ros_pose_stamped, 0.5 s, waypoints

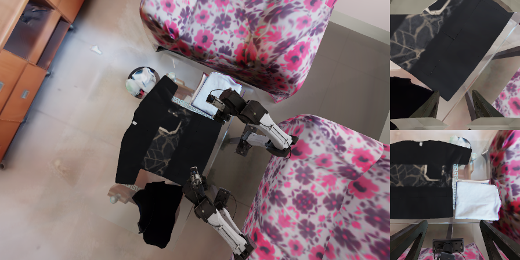R 272 -278 318, 46 -2 -89, -3 -100 0, 92. L 223 106 169, 27 -34 -90, -80 -60 -2, 61. Camera 307 -74 1174, 3 -7 -100, -91 -41 0
right_pose: {position: {x: 0.2721, y: -0.2782, z: 0.3183}, orientation: {x: 0.971, y: -0.014, z: 0.239, w: 0.005}}
right_gripper: {position: 0.0922}
left_pose: {position: {x: 0.2226, y: 0.1057, z: 0.1686}, orientation: {x: 0.872, y: -0.437, z: 0.202, w: 0.091}}
left_gripper: {position: 0.0610}

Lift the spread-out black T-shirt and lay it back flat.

left_pose: {position: {x: 0.1907, y: 0.0106, z: 0.0886}, orientation: {x: 0.721, y: -0.660, z: 0.154, w: 0.145}}
left_gripper: {position: 0.0473}
